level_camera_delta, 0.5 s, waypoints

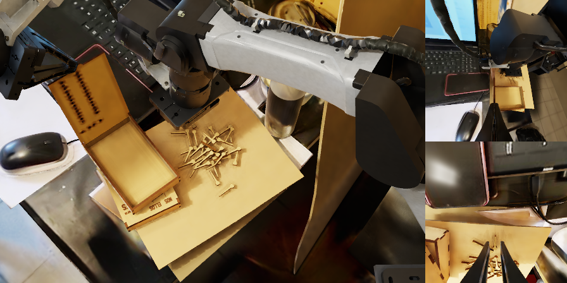R -38 681 368, -6 100 7, 75 0 66, 19. L -184 514 352, 65 70 30, 61 -24 -76, 3. Camera 748, 0 90 43, 100 0 0

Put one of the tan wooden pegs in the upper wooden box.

R501511499498500498495 L500500500500500500497
